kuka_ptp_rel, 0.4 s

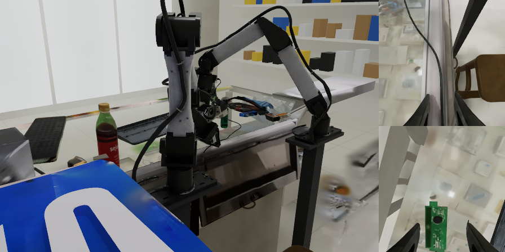R joints 38 124 90 -51 -15 -71, 307 -7 21, -9 28 -96, 94 35 1, 54. L joints -42 87 29 -1 31 40, 163 46 18, -2 -67 -74, -100 2 1, 28. Camera -574 734 425, 74 -59 -33, -62 -78 0

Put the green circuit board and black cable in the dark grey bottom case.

R: PTP_REL {A1 -0.04, A2 -0.03, A3 -0.08, A4 0.08, A5 0.09, A6 -0.37}
R: GRIP(54.0)
L: PTP_REL {A1 0.11, A2 0.10, A3 0.17, A4 -0.36, A5 0.22, A6 0.33}
L: GRIP(28.0)
